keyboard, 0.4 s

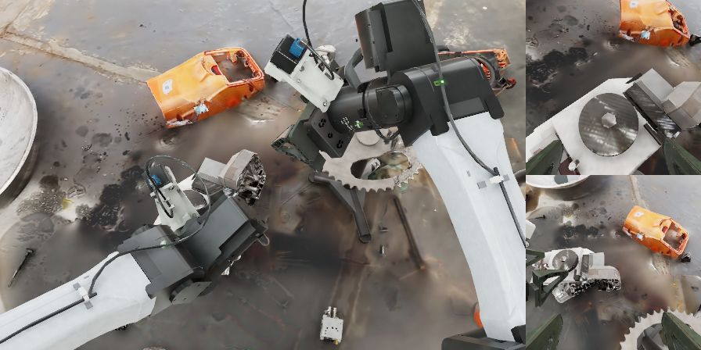R 45 508 352, -62 71 33, 47 0 88, 91. L -116 652 270, -20 69 69, 88 -19 44, 92. Camera 800, 0 88 47, 100 0 0

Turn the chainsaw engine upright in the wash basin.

R> z2 L> a6 f10 w7
